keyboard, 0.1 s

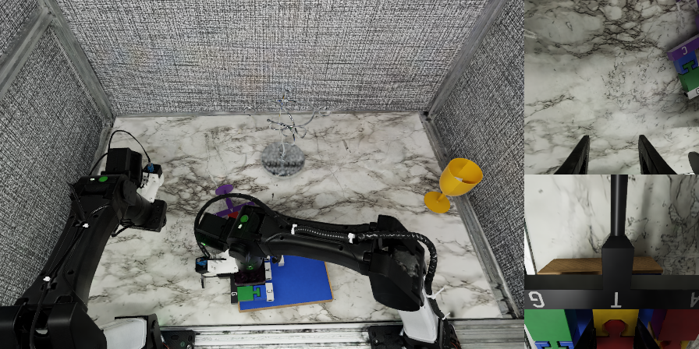R -32 764 242, -3 100 1, -9 -1 100, 30. L -263 702 347, 4 97 25, 99 0 -15, 42. Camera 844, 0 82 57, 100 0 0

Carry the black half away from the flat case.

R> d8 r2 w12 e6 x30
